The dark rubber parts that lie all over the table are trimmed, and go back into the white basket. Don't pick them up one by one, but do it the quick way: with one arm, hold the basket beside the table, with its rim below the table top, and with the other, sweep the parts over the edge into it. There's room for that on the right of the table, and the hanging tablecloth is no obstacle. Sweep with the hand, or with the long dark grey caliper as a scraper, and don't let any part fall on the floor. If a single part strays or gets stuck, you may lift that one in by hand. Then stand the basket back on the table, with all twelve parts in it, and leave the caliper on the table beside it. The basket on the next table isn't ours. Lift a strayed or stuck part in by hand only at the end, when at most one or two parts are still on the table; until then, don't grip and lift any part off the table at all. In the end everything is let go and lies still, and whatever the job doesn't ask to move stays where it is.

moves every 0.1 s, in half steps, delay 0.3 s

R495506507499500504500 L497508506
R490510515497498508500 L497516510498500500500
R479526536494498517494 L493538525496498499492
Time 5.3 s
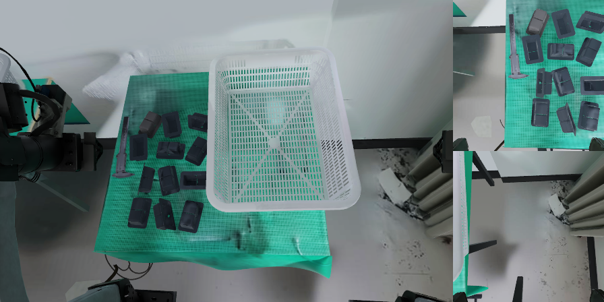C563 R592637310504588547600499494092 L413636319499587549600503496092

R467536554491496525494 L487554539494498499492
R450548572489494537490 L481580550490496501488
R439552583488492543492 L478594558486496500492
R434550590490492547490 L474602559486494500488
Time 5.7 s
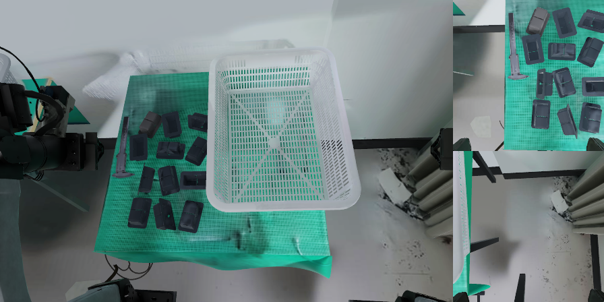C563 R592641313500590543600502494089 L412640321500588548600502496086

R429546592491492549493 L474606559486494500491
R429538596493494550490 L472606557486494500487
R427532595495494550493 L470604557484492498491
R423534595496494546493 L470604559484492498488
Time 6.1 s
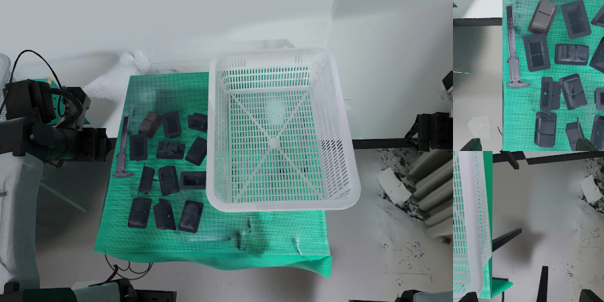C563 R585654325481593532598521496076 L410656331500591542600502497070

R419540590499494540495 L470604559486492500492
R421538578502496531500 L472604559486492500488
R427534565503498523500 L470604557486490500491
R442520545502500514500 L471592553488490500490
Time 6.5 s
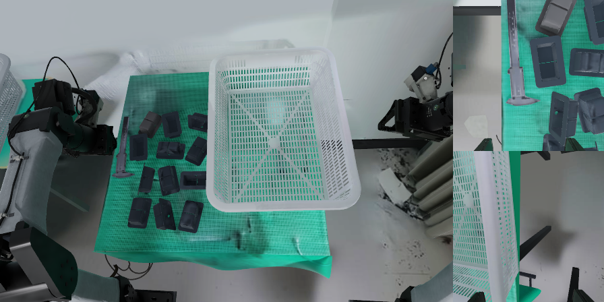C563 R576666340461589524591541496065 L406674342500594535600501498054

R456516530501500510500 L471570555494490501494
R473506519501502508500 L475536551502492502495
R484500512501502506500 L478514545506492503500
R487498504499500506500 L481498534506492501500
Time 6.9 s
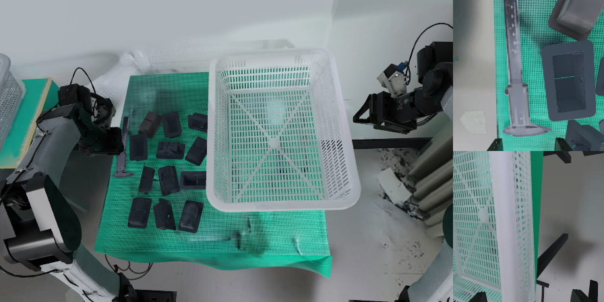C563 R566673349453585524587549497064 L403694349500597523600500499039

R487500504 L482490528508492501500
R487498504 L485486524508494501500
R487500504 L487486522508494501500
R489498505 L487486522508494501500
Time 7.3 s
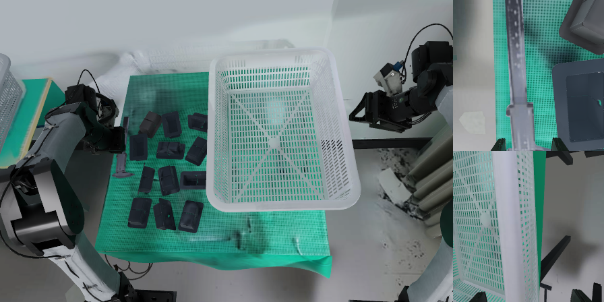C563 R565674350453585524587549496064 L402699352500598521600500500035

R494496503 L487486522508494501500
R496494503 L490490517506496501500
R499494504 L495496509
R499494504 L497500504
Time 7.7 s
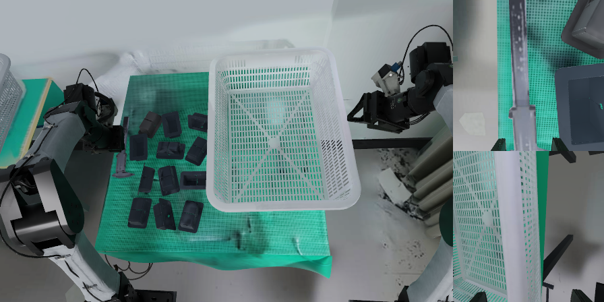C563 R564674350451584523586551496064 L401699354499597523600500501035

R501494504
R501496504
R501496504
R502496502
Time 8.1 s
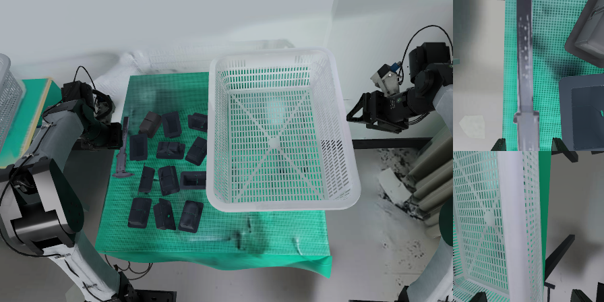C563 R563674350451584523586552497064 L400698355499597525600501503035

hold
hold
hold
hold
